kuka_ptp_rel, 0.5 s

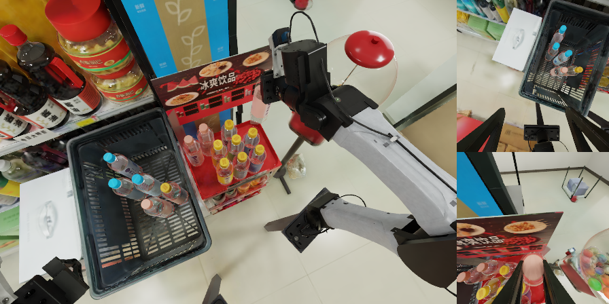R joints -10 69 62 -28 13 8, 359 -328 391, 76 -35 -55, -42 -91 0, 28. L joints 13 78 97 -83 5 11, 276 280 424, 44 2 -90, 3 -100 0, 92. Camera 140 3 830, 28 -24 -93, -66 -75 0

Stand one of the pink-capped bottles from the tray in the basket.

R: PTP_REL {A1 10.11, A2 5.39, A3 16.15, A4 -10.97, A5 0.04, A6 -0.30}
R: GRIP(12.5)
